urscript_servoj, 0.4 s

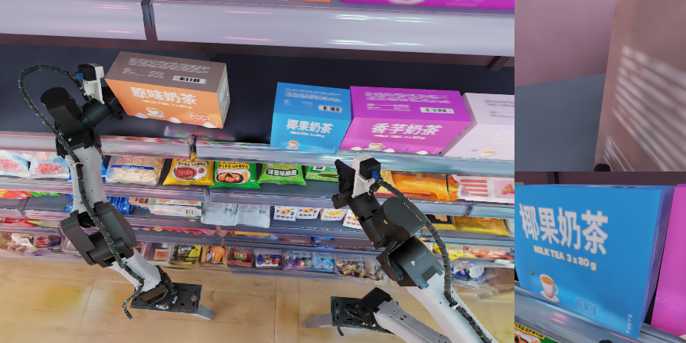R joints 38 50 59 -10 13 0, 276 -141 324, 90 43 -3, 43 -90 1, 0. L joints 30 102 95 4 61 -4, 488 427 313, 86 -51 -3, -50 -86 12, 0. Camera -81 27 894, 49 3 -87, 8 -100 1
servoj([0.6628, 0.8774, 1.0313, -0.1810, 0.2244, -0.0056]) # right
rq_move(255) # right
servoj([0.5315, 1.7727, 1.6626, 0.0624, 1.0677, -0.0711]) # left
rq_move(255) # left

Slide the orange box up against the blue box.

servoj([0.5201, 1.7280, 1.6251, 0.0866, 1.0985, -0.0789]) # left
